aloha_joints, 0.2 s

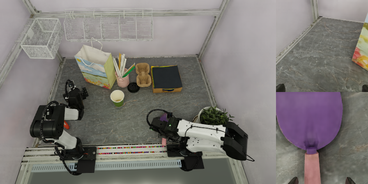R joints 64 58 27 -58 15 74, 95 -212 39, 23 -10 -97, -19 -98 6, 57. L joints 0 90 21 49 -24 -6, 380 367 106, 86 39 -32, 39 -92 -5, 92. Camera -174 -30 955, 53 -2 -85, -3 -100 0
[-0.007, 1.564, 0.369, 0.847, -0.411, -0.097, 1.00, 1.108, 1.020, 0.469, -1.008, 0.267, 1.293, 0.62]

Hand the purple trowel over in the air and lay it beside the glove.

[-0.007, 1.564, 0.369, 0.847, -0.411, -0.097, 1.00, 1.100, 1.059, 0.400, -0.848, 0.254, 1.256, 0.61]
